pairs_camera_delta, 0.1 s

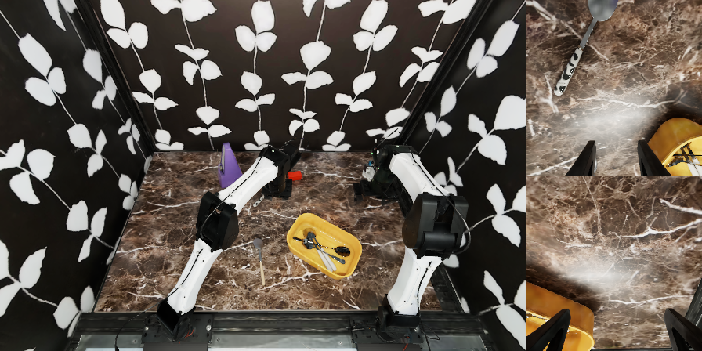R 383 97 899, 0 65 76, 100 2 -1, 92. L 53 84 922, 7 54 84, 99 5 -11, 40. Camera 877, 1 -63 -77

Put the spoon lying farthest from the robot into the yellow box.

R: position x=+0 y=+0 z=+0 | L: position x=-19 y=-18 z=+26 rotation rx=+2.8 ry=+7.8 rz=+11.1 grip=+6
